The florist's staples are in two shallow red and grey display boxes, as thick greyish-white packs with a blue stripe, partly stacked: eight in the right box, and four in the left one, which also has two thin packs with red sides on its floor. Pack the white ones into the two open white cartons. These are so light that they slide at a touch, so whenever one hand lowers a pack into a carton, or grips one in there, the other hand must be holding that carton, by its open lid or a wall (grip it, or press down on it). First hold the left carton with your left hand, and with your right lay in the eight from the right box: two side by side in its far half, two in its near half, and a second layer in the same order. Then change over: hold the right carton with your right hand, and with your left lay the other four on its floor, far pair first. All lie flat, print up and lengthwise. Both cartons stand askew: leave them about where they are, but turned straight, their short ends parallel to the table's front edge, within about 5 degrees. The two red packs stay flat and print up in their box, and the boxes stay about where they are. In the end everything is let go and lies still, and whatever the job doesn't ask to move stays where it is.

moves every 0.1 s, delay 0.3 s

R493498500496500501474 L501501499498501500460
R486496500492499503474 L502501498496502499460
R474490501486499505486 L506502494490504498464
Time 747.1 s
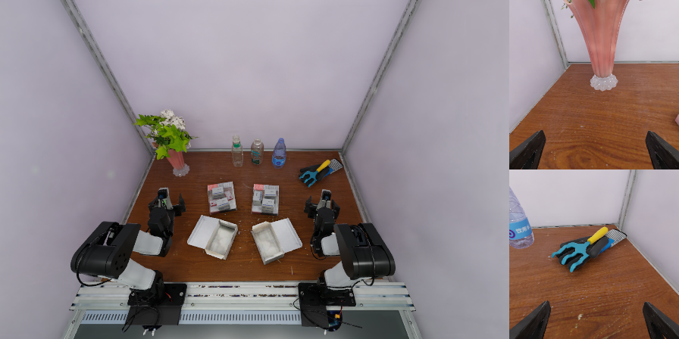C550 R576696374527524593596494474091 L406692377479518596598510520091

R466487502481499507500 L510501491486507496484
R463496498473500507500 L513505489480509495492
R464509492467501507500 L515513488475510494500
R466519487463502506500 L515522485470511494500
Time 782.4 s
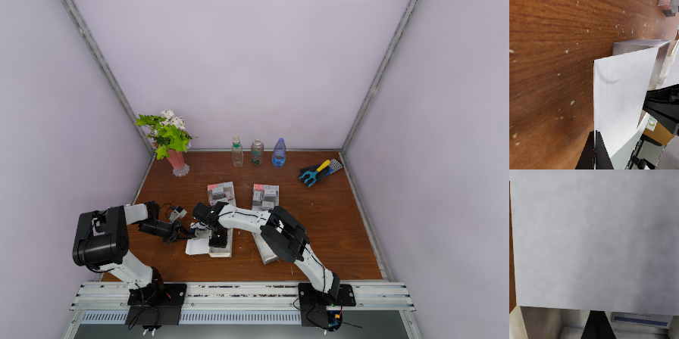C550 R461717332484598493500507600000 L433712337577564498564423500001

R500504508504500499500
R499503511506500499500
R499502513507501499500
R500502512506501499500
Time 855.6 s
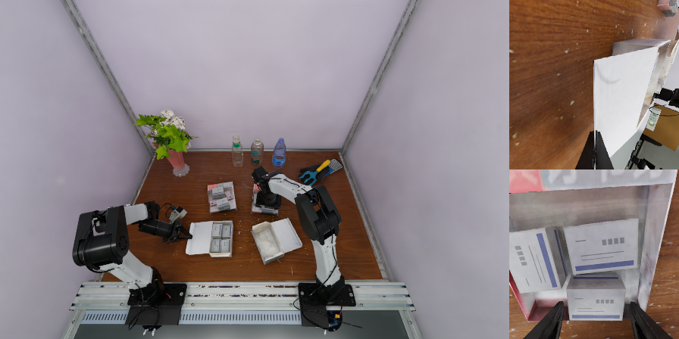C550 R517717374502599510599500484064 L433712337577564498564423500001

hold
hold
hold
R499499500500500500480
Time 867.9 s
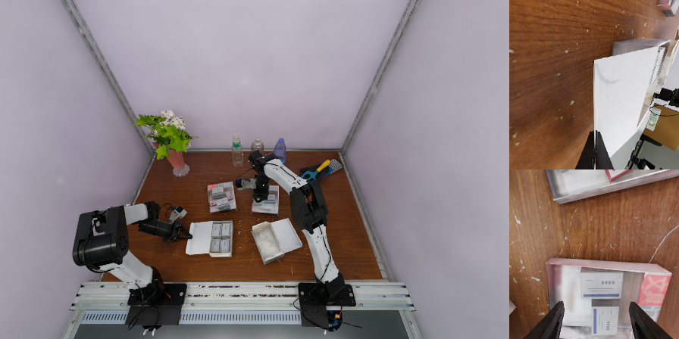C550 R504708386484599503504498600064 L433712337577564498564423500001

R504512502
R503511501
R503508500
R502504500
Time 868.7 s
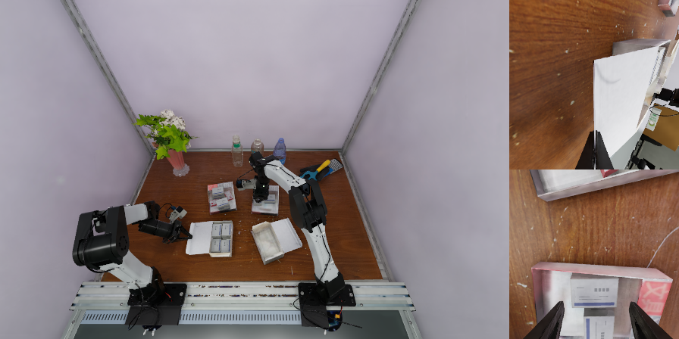C550 R504711388483599504504497600064 L433712337577564498564423500001

R502502499
hold
hold
hold
hold
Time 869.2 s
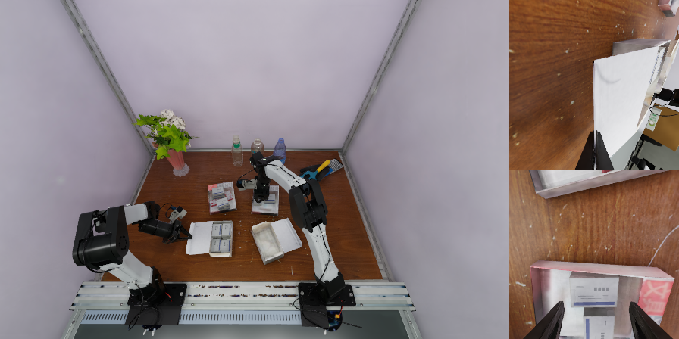C550 R505712388483598503504497600064 L433712337577564498564423500001

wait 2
R499504499498500500500
R499508498
R499511499497500500500
R499511500
R499510501
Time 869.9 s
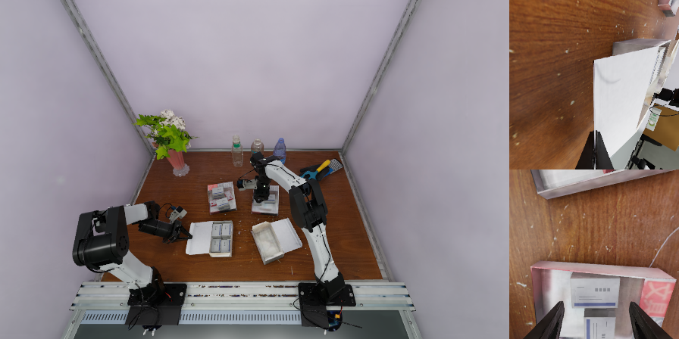C550 R505713387482598502504499600064 L433712337577564498564423500001

R499508501499500500500
R499508501
R499507501
R499505502499500500500
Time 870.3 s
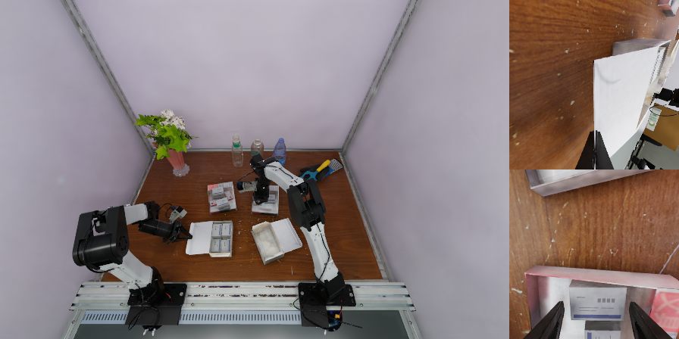C550 R504716387483598500504501600064 L433712337577564498564423500001

R499504501
R500502501
R500500502
R499498502
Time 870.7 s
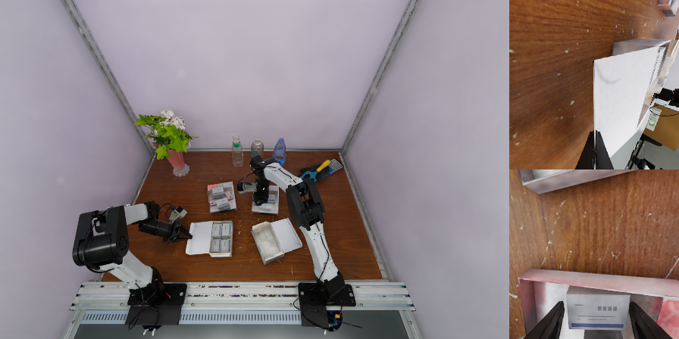C550 R504719387483599498504502600064 L433712337577564498564423500001

R499498502
R500498502
R500498502
R500498502
R500498502
R499498502
R499498502
R499498502
R499498502
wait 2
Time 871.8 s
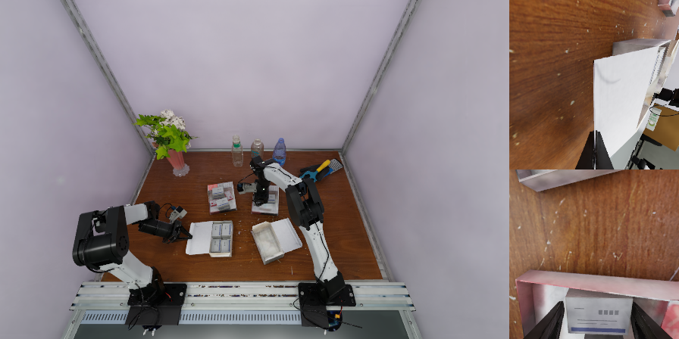C550 R504719387483598498503502600064 L433712337577564498564423500001

hold
R501501498
hold
hold
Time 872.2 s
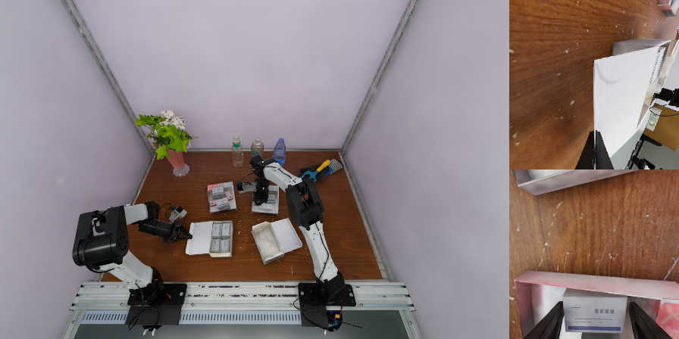C550 R504719388482598499503502600064 L433712337577564498564423500001

R501500499500501499480
R501500499500501499480
R501500499500501499489
hold
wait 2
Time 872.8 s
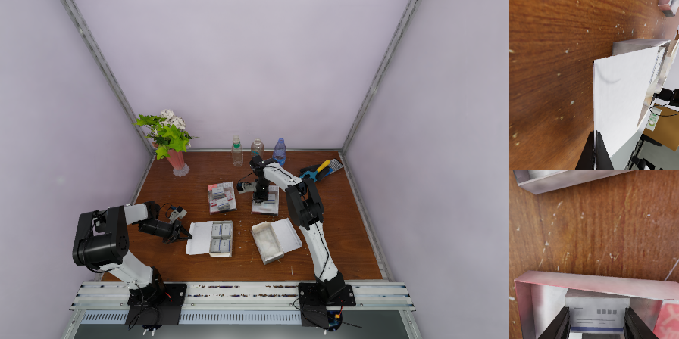C550 R504719387483598499503502600048 L433712337577564498564423500001

R501494499501500500481
R501488499502500500481
R500477499503500501482
R500465499505500502490
R499448498505499502490
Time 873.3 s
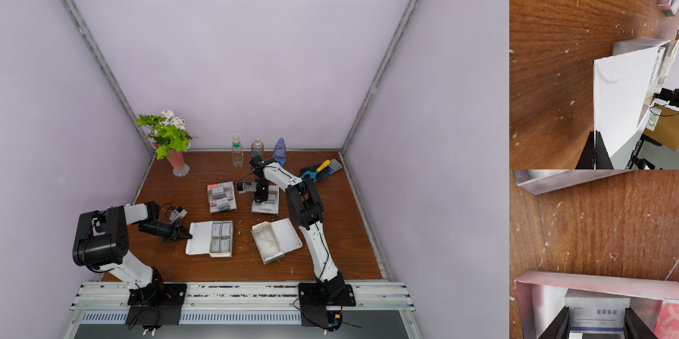C550 R504719387483598499504502600048 L433712337577564498564423500001

R498433499506499503490
R489435490506499503490
R481444479505498503490
R482459473503499502490
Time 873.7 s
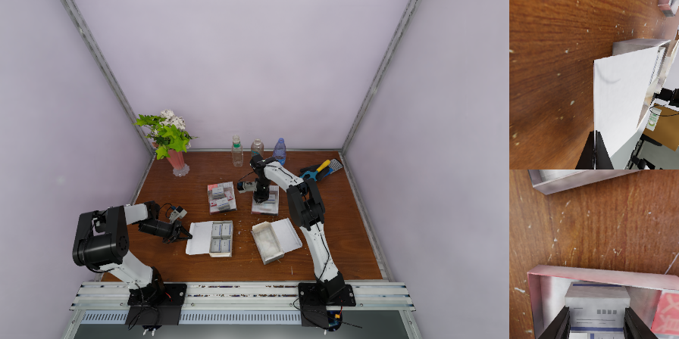C550 R505712386483598498504502600048 L433712337577564498564423500001

R475472467502498502490
R475482464
R474485462
R471483465504500503490
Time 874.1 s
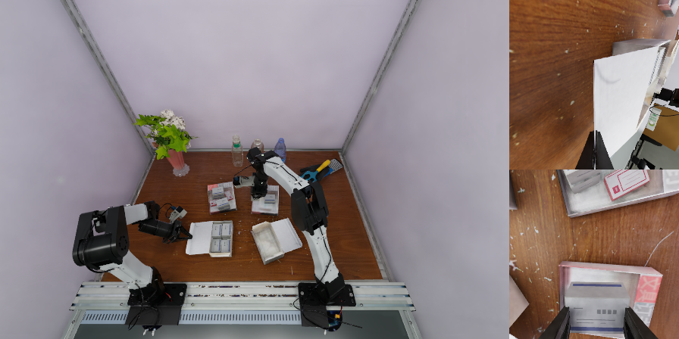C550 R500701382481598501503499600047 L433712337577564498564423500001

R469480468506500504490
R469480470507501505490
R469481470506501505490
R469482470506502505490
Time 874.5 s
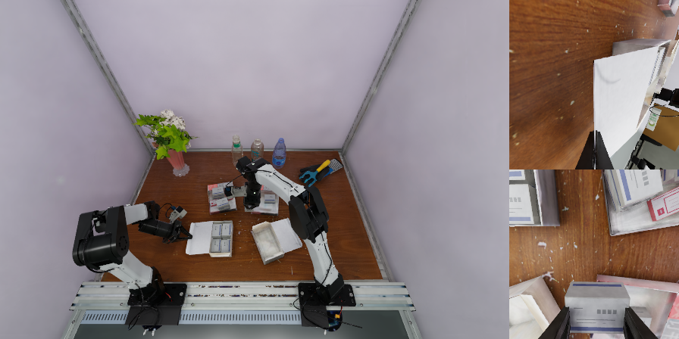C550 R491701367483598497500503600047 L433712337577564498564423500001

R469483470506502505490
R470483469506502504490
R469482469505501505490
R469482469505501505490
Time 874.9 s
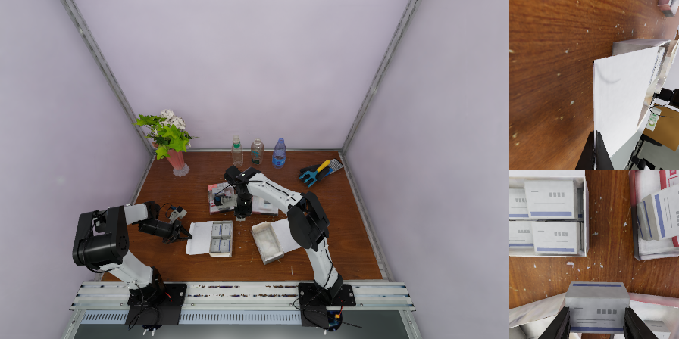C550 R482700355482598498499502600047 L433712337577564498564423500001

R470483468505502505490
R471483468505502505490
R471482468505502505490
R479482480505502505490
